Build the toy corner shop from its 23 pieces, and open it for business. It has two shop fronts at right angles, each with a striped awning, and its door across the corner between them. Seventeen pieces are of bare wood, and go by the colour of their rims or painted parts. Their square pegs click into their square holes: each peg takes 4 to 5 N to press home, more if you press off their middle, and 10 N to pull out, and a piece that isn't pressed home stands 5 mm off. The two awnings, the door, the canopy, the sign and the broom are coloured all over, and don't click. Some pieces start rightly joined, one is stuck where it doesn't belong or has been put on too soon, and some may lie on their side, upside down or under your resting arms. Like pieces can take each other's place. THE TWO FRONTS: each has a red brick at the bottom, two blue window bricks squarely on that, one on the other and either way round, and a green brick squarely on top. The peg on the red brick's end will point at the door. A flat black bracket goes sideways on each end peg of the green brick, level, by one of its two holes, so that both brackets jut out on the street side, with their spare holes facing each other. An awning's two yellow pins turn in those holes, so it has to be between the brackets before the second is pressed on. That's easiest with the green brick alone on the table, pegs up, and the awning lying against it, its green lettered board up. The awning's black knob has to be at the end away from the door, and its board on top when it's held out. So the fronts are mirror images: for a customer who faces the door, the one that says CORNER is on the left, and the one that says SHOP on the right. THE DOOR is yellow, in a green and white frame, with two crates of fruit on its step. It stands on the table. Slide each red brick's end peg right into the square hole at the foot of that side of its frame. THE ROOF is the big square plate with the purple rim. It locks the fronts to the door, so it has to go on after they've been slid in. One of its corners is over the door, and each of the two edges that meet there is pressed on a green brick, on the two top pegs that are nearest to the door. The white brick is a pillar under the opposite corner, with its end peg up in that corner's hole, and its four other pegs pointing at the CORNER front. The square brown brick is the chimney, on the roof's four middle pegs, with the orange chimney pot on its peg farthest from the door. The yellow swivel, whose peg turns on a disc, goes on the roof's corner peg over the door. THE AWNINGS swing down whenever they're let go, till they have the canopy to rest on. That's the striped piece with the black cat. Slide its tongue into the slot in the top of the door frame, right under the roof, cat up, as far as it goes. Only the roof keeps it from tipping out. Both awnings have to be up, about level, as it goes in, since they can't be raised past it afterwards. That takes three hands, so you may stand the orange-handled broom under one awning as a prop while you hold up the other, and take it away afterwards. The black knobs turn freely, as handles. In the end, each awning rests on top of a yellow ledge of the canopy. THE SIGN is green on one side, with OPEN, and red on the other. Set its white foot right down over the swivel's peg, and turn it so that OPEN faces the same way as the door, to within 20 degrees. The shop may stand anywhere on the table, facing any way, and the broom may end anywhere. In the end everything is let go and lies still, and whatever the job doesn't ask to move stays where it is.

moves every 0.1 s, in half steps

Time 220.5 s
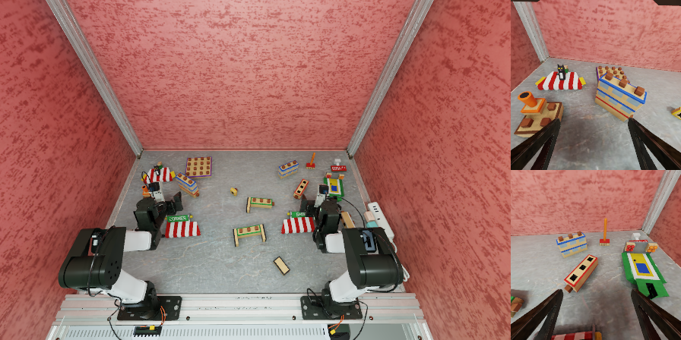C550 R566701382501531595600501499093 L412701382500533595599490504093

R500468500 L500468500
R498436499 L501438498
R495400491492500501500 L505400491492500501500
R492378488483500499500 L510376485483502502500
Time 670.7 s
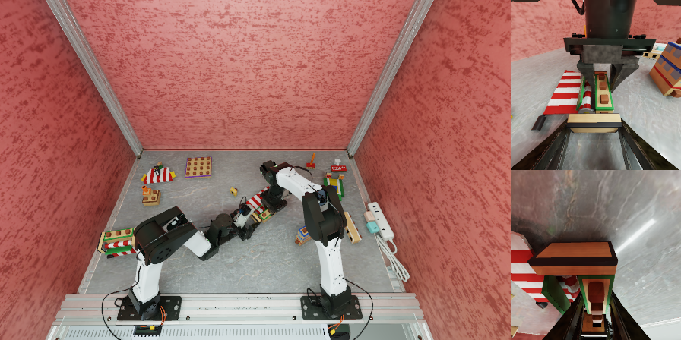C550 R519718370487599490565501424031 L503714362572531562565500424063

L497532497496498505490
L497532497495500506490
L497532497495500506490
L497534497495500506490
L497534497495500506490
L497534497494500508490
L497534497494500508490
L495536496494500508490
L495536496494500508490
L495536496494500508490
L495538496494500508490
L495538496494500508490
L495536496494500508490
L495536496494500508490
L495536496494500508490
L495536496494500508490
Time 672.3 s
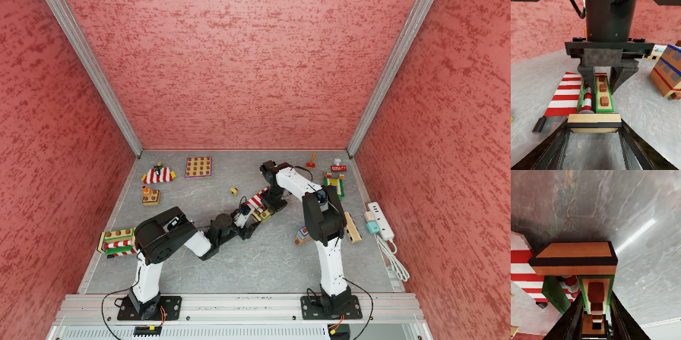C550 R519718370487599490565501424031 L503713362572530563565501424063

L495536496494500508490
L495534496494500508490
L495524496496500505490
L497514497
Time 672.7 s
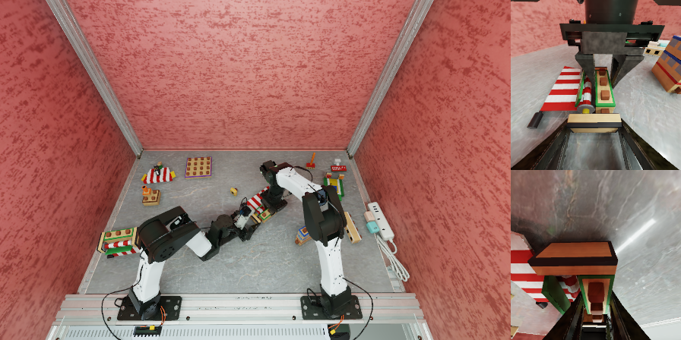C550 R519718370487599490565501424031 L503717362571533562565500424063

L498510499
L498508499
L498506499
L498504499
L498504499
L498504499
L498504499
L498504499
L498504499
L498504499
L498504499
L498504499
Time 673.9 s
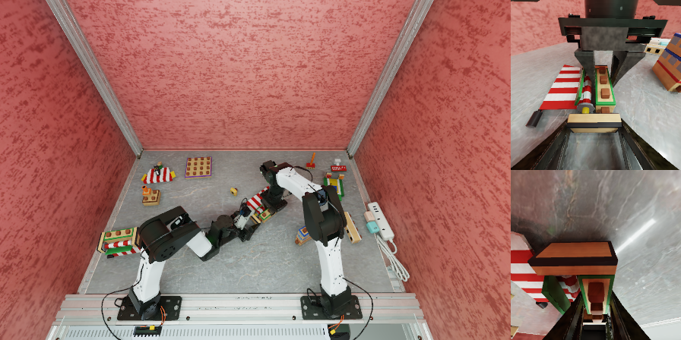C550 R519718370487599490565501424031 L503718362571534562565500424063

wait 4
R503506500498500499490
R505510497497500497490
R507516495495500496490 L500502500
R506520492494500495490
R506520492494500495490 L500504500
R506520492494500495490
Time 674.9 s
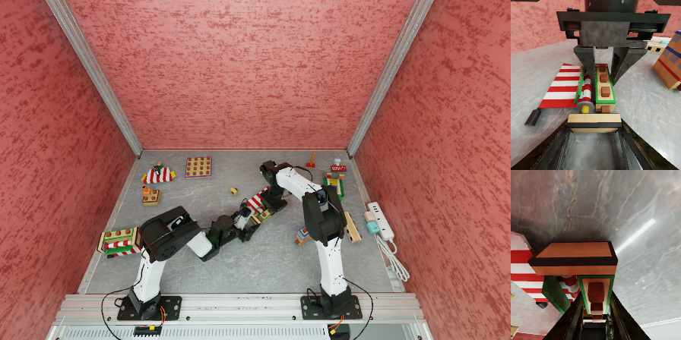C550 R519718370487599490565501424031 L503718362571534562565500424063

R508520494494500495490 L502502501502500501490
R508520494494500495490
R506520492494500495490 L502502501
R505520494494500495490
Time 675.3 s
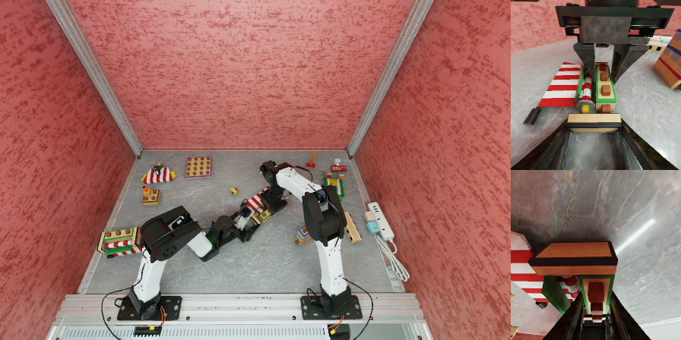C550 R519718370487599490565501424031 L503719362571534562566500424063

R505520494494500495490 L503502503
R507520495494500495490 L503502503
R507520495495500496490 L503502503
R507518495495500496490
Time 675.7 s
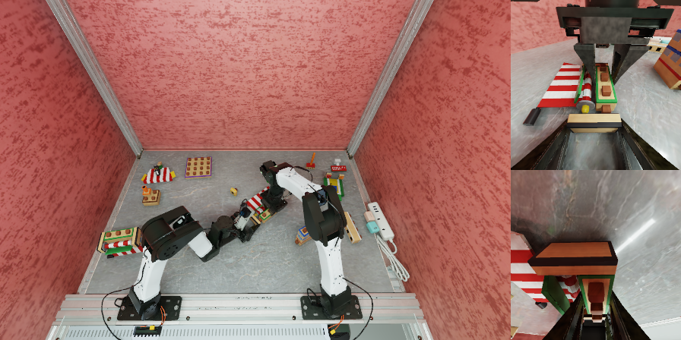C550 R519718370487599490565500424031 L503719362571534562566500424063

R507518495495500496490
R505518494495500496490
R505518494495500496490
R505520494495500496490
R505520494495500496490
R505518494495500496490
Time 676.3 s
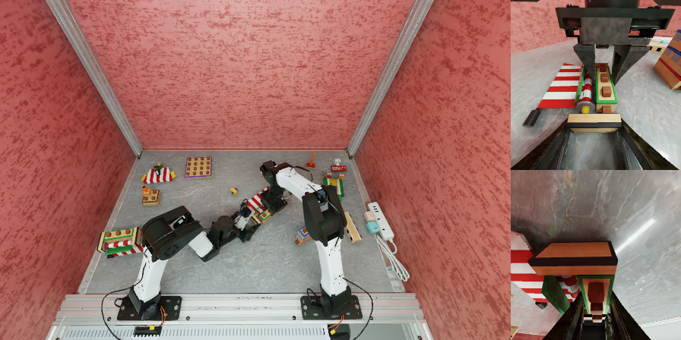C550 R519718370487599490565500424031 L503719362571533562566501425063

R505520494495500496490
R507518495495500496490
R507518495495500496490
R505520494495500496490
R505520494495500496490
R505520494495500496490 L498498499
R505520494495500496490 L498496499
R505520494495500496490 L498494499
R507518495495500496490 L497494497
R507518495495500496490 L498494496
R505518494495500496490 L497494495
R505518494495500496490 L497494495
R505518494495500496490 L497494495
R505518494495500496490 L497494495
R505518494495500496490 L497494495
R505518494495500496490 L497494495
R507518495495500496490 L497494497
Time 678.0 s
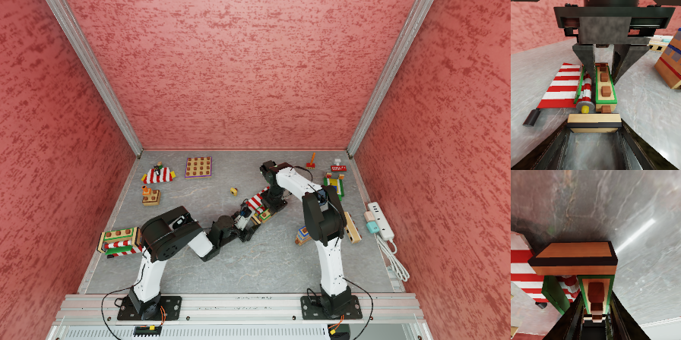C550 R519718370487599490565500424031 L503719362570535562566501425063

R507518495495500496490 L497494497
R507518495495500496490 L498494499
R505516494495500496490 L500494500
R507516495495500496490 L500494500
R507518495495500496490 L500494500
R507516495495500496490 L500494500
R505516494495500496490 L500494500
R505516494495500496490 L500494500
R505516494495500496490 L500494500
R505516494495500496490 L500494500
R505518494495500496490 L502496501
R505518494495500496490 L502494501
R507516495495500496490 L500494503
R507516495495500496490 L502494501
R507516495495500496490 L502494501
R505516494495500496490 L500494503
R505516494495500496490 L500494503
R505516494495500496490 L502494501
R505518494495500496490 L500494503
R505516494495500496490 L500494503
R505516494495500496490 L502494501
R507516495495500496490 L500496503
R507516495495500496490 L500494503
R505518494495500496490 L500494503
R505516494495498496490 L500494503
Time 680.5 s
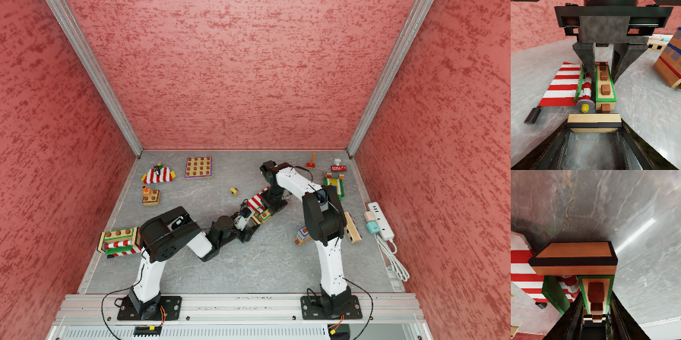C550 R519718370487599489565500424031 L503719361570535562566501425063

R505516494495498496490 L500494503
R507516495495500496490 L500494503
R505518494495500496490 L500494503
R505518494495500496490 L500496503
R505516494495500496490 L500494503
R507516495495500496490 L502496501
R507516495495500496490 L502496501
R505518494495500496490 L500496503
R505516494495500496490 L500494503
R505516494495500496490 L502494501
R505518494495500496490 L502496501
R505516494495500496490 L502494501
R505516494495500496490 L500496503
R507516495495500496490 L500496503
R507516495495500496490 L502496501
R505518494495500496490 L502494501
R505516494495500496490 L502494501
R505516494495500496490 L502496501
R505518494495500496490 L500496503
R505516494495500496490 L500496503
R507516495495500496490 L502496501
R507516495495500496490 L502496501
R505516494495498496490 L502494501
R505518494495498496490 L500496503
R505516494495500496490 L500496503
R507516495495500496490 L500496503
R507516495495500496490 L502494501
R505516494495500496490 L502494501
R505516494495500496490 L502496501
R505516494495500496490 L500496503
R505518494495500496490 L500494503
R505516494495500496490 L502494501
R507516495495500496490 L502494501
R507518495495500496490 L502496501
R505516494495500496490 L500496503
R505516494495500496490 L500494503
R505518494495500496490 L500494503
R505516494495500496490 L502496501
R505516494495500496490 L502496501
R507516495495500496490 L502494501
R507516495495500496490 L503496503
R505518494495500496490 L503496503
R505516494495498496490 L503498503
R505516494495500496490 L506498502
R507516495495500496490 L506498502
R505516494495500496490 L506498502
R505516494495500496490 L504498501
R505516494495500496490 L506498502
R507516495495500496490 L506498502
R507516495495500496490 L506498502
R505516494495500496490 L504498501
R505516494495500496490 L506498502
R505516494495500496490 L506498502
R505516494495500496490 L506498502
R505516494495500496490 L506498502
R505516494495500496490 L504498501
R507516495495500496490 L504498501
R507516495495500496490 L503498503
R505516494495500496490 L503500503
R505516494495498496490 L503500503
R505516494495500496490 L503500503
R507516495495500496490 L503500503
R505516494495500496490 L503500503
R505516494495500496490 L503500503
R505516494495500496490
R507516495495500496490
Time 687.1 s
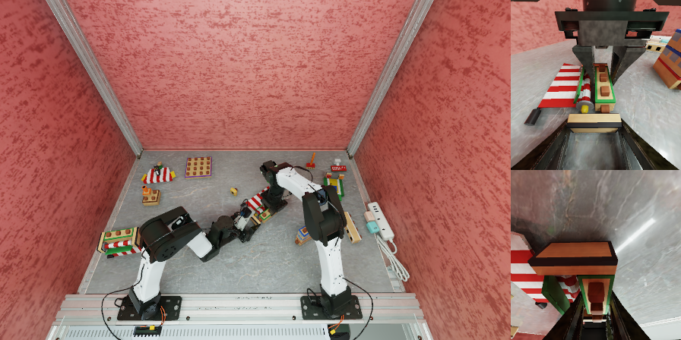C550 R519718370487599489565500424031 L503718361571534562565501424063

R507516495495500496490
R505516494495500496490
R505516494495500496490
R505516494495500496490 L500504500
R505516494495500496490 L500506500
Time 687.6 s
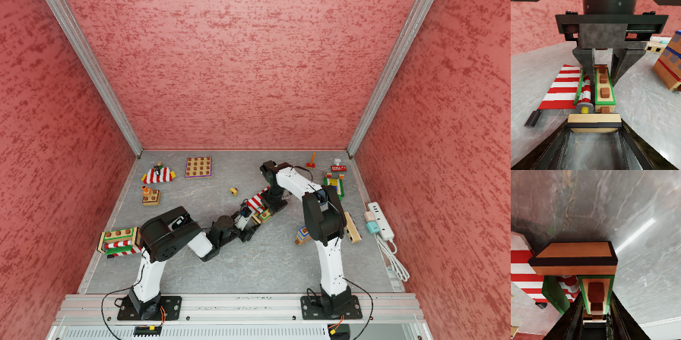C550 R519718370487599489565500424031 L503718362571534562565501424063

R505516494495500496490 L500504500
R505516494495500496490 L500504500
R507516495495500496490
R507516495495500496490 L498504499
R505516494495500496490
R505516494495500496490
R505516494495498496490 L500504500
R507516495495500496490 L500506500
R505518494495500496490 L500506500
R505516494495500496490 L500506500
R505516494495500496490
